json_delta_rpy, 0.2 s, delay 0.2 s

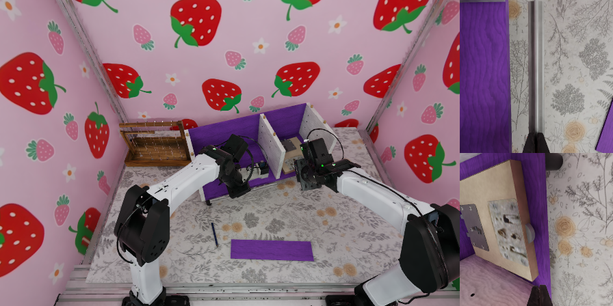R 393 -173 134, 58 9 -81, -79 -16 -59, 0. L 334 25 125, 12 -39 -91, -96 -27 -1, 3. Camera -94 55 836, 64 2 -77, 0 -100 -3

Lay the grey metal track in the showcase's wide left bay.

{"left": {"position": {"x": 7.0, "y": 2.3, "z": -1.3}, "grip": 0.00}}
